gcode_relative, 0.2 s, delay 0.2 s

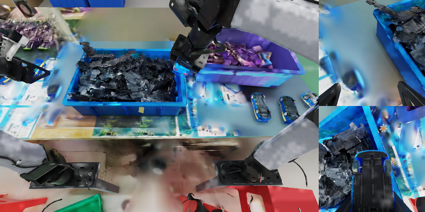R 300 -84 210, 36 15 -92, -36 -89 -29, 50. L 336 438 164, 62 -36 -70, -47 -88 4, 91. Camera -84 0 556, 54 -2 -84, -1 -100 1

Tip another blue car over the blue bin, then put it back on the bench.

T1 G91 G1 X4.5 Y17.7 Z5.0 A5.3 B6.2 C-1.1 S7.1
T2 G91 G1 X-6.9 Y-26.1 Z6.6 A-1.4 B-2.8 C-3.2 S92.0
